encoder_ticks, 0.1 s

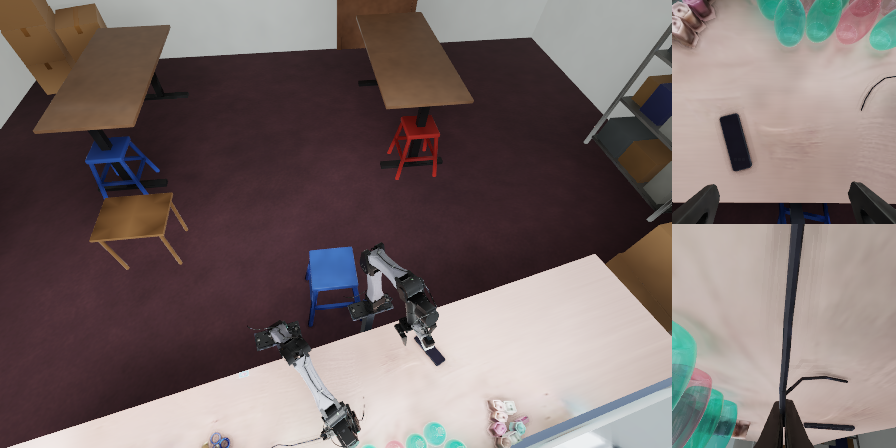R joints 18 131 111 -57 -23 103, 445 -11 65, 5 44 -90, -99 -9 -11, 3. L joints 12 77 99 -83 6 10, 281 277 310, 48 1 -88, 2 -100 0, 92. Camera 587 -136 1597, -56 18 -81, 31 95 0
2253,3534,3305,1394,1782,3222,3,2189,2925,3177,1100,2117,2162,92

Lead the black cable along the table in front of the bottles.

2255,3569,3265,1476,1773,3226,0,2189,2925,3177,1100,2117,2162,92
